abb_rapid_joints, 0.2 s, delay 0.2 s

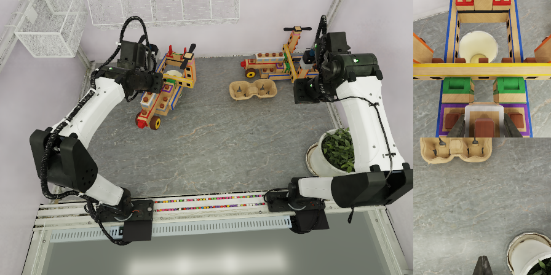R joints 1 72 86 -79 1 1, 265 -303 272, 41 0 -91, 0 -100 0, 0. L joints -18 88 79 -39 2 1, 403 164 226, 61 -24 -75, -34 -94 2, 31. Camera -163 7 844, 47 -1 -88, -6 -100 -2
T_ROB_R: MoveAbsJ [0.6,72.1,85.8,-79.2,0.6,0.6], vmax, fine, tool0;
T_ROB_R: g_MoveTo 0.0;
T_ROB_L: MoveAbsJ [-17.7,88.1,78.6,-38.6,2.2,0.7], vmax, fine, tool0;
T_ROB_L: g_MoveTo 31.2;

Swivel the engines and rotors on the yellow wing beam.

T_ROB_L: MoveAbsJ [-15.7,87.6,75.6,-35.3,3.3,2.4], vmax, fine, tool0;
T_ROB_L: g_MoveTo 0.0;
